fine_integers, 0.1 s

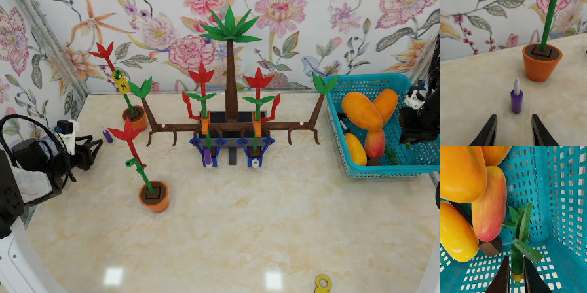R 456 -436 112, 10 -1 -100, -17 -98 -1, 11. L 501 441 53, 88 -39 -27, -40 -92 0, 39. Camera -2 -1 710, 59 7 -80, 4 -100 -5
45606,-43641,11217,-31243,2723,-1523,1120,50090,44144,5327,22748,-4786,17254,3903

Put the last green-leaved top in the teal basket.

45494,-45253,5881,-31371,3425,-615,0,49991,44126,4883,22702,-4755,17295,3986
